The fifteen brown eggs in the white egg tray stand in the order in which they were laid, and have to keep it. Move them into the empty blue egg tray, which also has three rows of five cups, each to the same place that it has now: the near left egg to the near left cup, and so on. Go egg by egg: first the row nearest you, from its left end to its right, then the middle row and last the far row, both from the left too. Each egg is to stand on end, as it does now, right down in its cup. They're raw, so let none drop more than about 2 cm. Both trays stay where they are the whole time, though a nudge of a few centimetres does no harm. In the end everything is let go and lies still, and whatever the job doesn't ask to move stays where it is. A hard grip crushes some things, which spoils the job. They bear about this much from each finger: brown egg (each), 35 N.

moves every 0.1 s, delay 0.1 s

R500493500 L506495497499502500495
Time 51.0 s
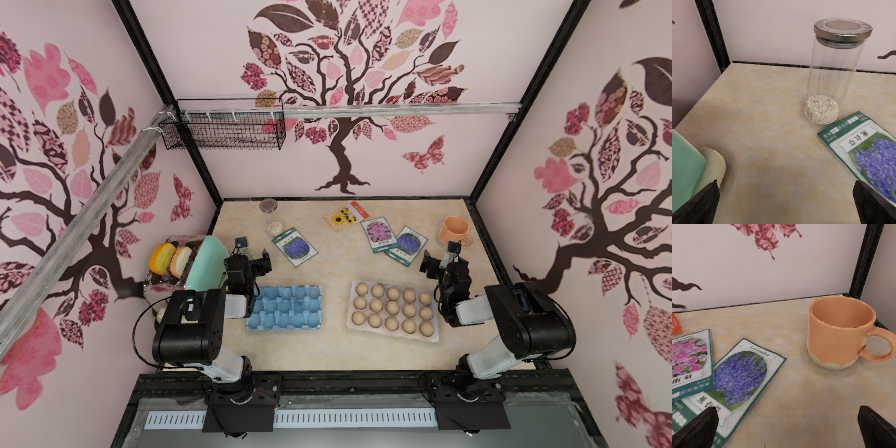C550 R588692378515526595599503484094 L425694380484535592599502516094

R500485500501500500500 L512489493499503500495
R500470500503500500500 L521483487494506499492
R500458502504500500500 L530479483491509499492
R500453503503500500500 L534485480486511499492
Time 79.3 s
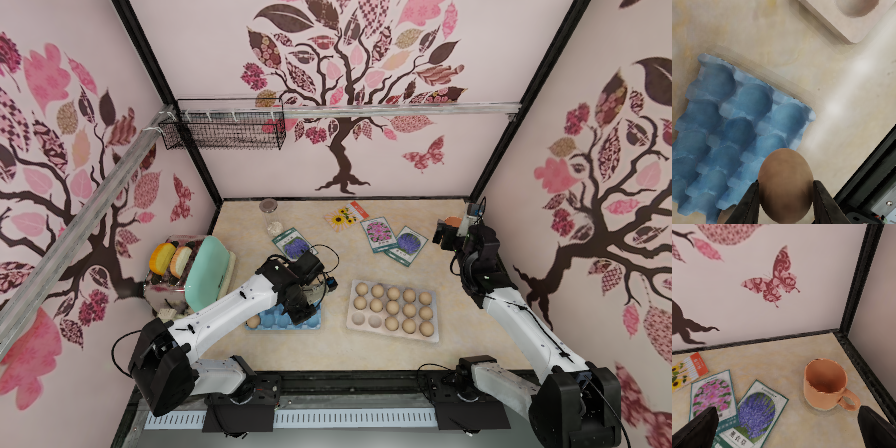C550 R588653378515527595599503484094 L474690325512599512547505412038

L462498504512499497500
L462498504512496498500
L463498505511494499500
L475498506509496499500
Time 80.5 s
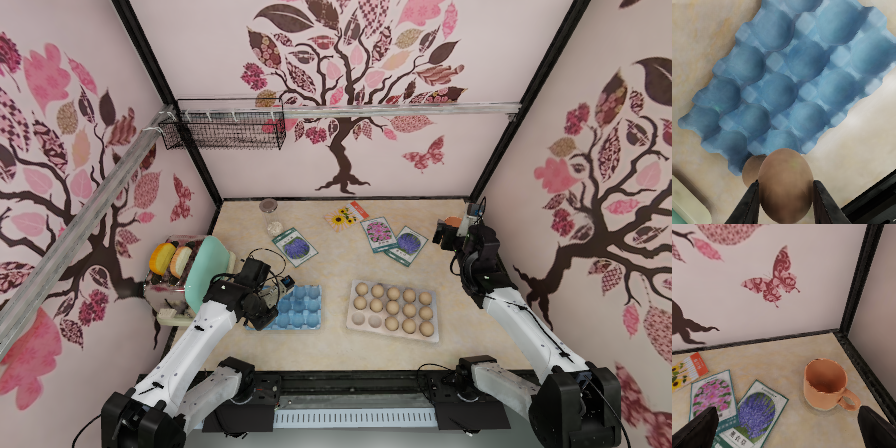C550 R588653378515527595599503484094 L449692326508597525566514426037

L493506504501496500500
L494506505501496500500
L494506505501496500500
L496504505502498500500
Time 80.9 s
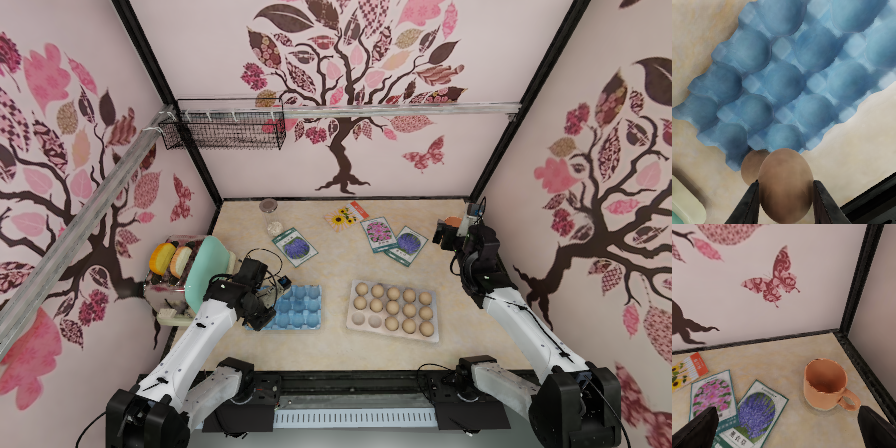C550 R588653378515527595599503484094 L446694325506597522569512428037

L498501505503498499500
L499499505504499499500
L499499505504499499500
L500499505504500499500
L500499505504500499500
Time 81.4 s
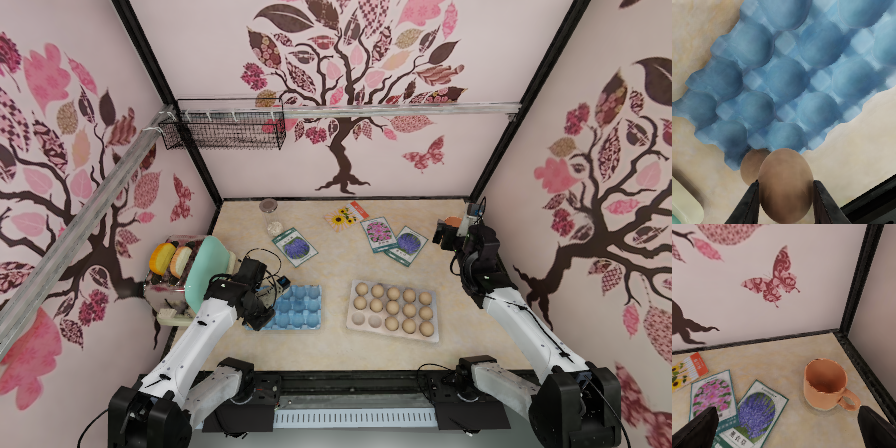C550 R588653378515527595599503484094 L446695325505598521570512429037

L500499504503500499500
L500498503
L500499502
hold
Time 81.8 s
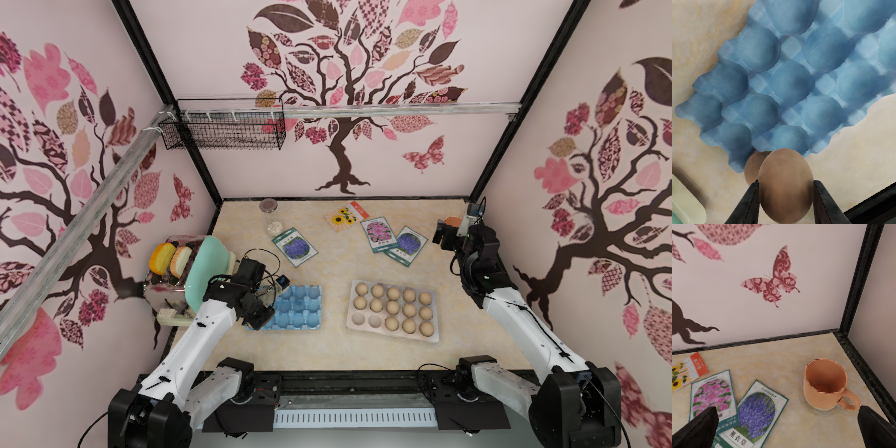C550 R588653378515527595599503484094 L445695326506597524570513430037

hold
hold
hold
L500507500498500500500
L500513500496500501500
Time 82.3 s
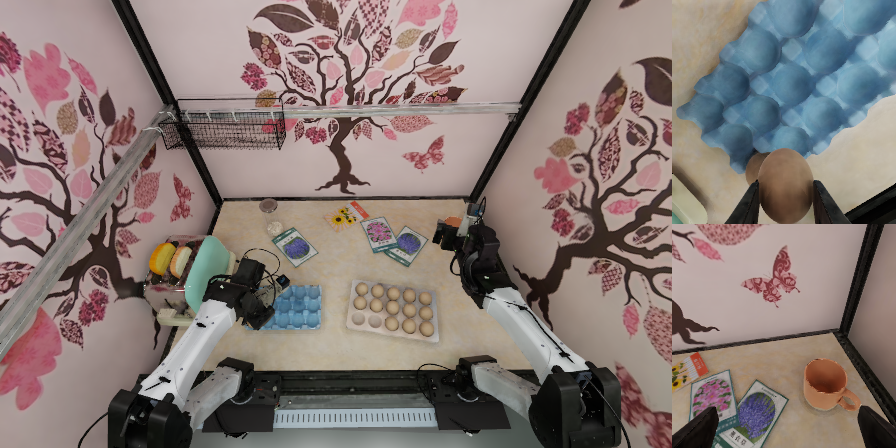C550 R588653378515527595599503484094 L446695327506597524570513430037

L500519500493499502500
L500521501490499502500
L500520502489500503500
L500517503489500503500
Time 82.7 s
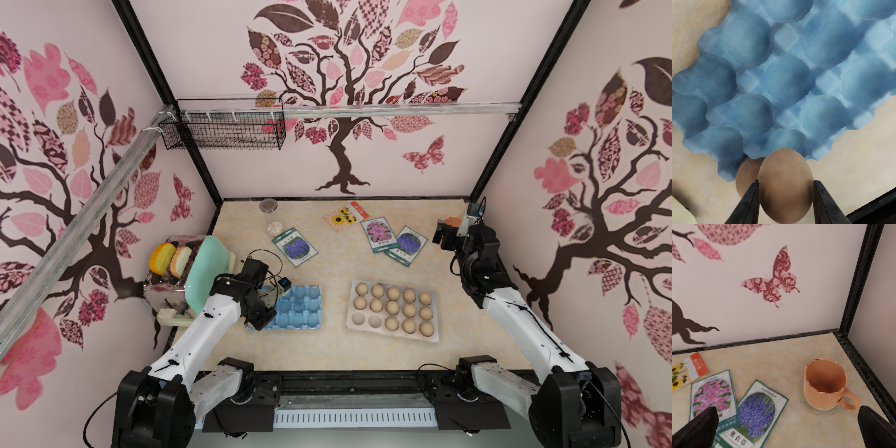C550 R588653378515527595599503484094 L445701326504599516570509429037

L500513502490500502500
L501508503492500502500
L501505505494500502500
L501504505494500502500
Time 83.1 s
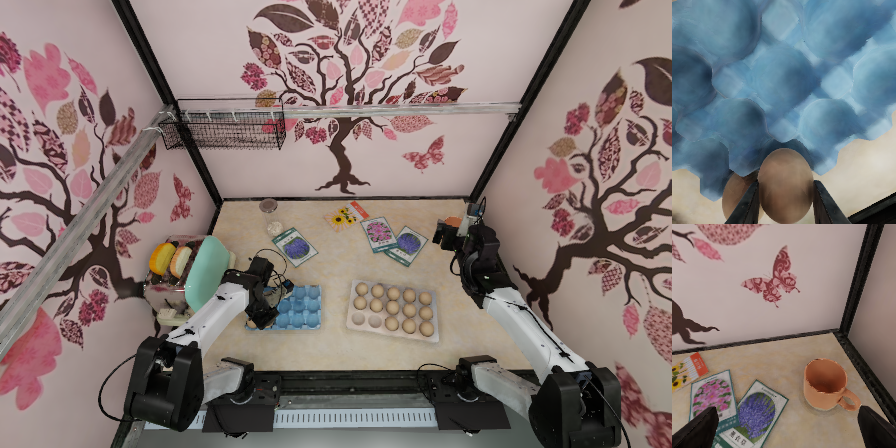C550 R588653378515527595599503484094 L445706326502600505570503428037

L501504504494500502500
L501503503495500501500
L501501502496500501500
L501500502496500501500
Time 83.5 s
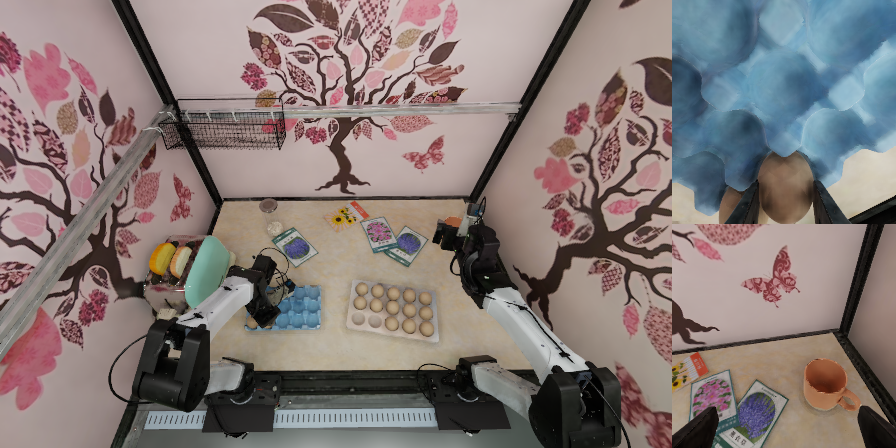C550 R588653378515527595599503484094 L445709327500600500570500428037

L501498502497500501500
L500498502
L500498501
L500498501
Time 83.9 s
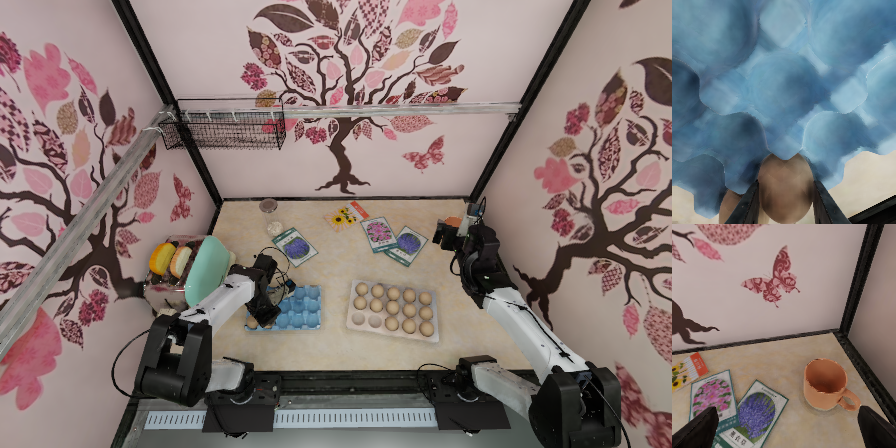C550 R588653378515527595599503484094 L446709327500600498570499428037

L500498501
L500498501
hold
hold
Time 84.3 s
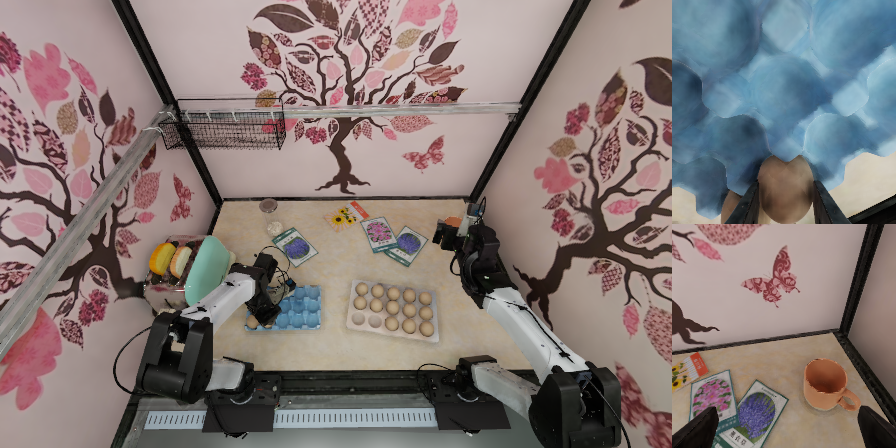C550 R588653378515527595599503484094 L446709328500600498570498428037

hold
hold
hold
L500500499500500501514
